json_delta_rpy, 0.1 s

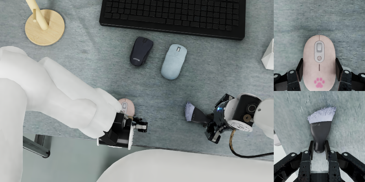R 313 -163 14, 8 20 -98, 94 -34 1, 28. L 307 80 17, 41 -2 -91, -3 -100 1, 60. Camera 94 25 981, 29 2 -96, 8 -100 0

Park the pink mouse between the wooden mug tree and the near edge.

{"right": {"position": {"x": 0.3, "y": 0.1, "z": -0.3}, "grip": 0.00}, "left": {"position": {"x": 1.3, "y": 19.9, "z": 2.0}, "rotation": {"roll": 0.3, "pitch": 0.4, "yaw": 0.2}, "grip": 0.22}}
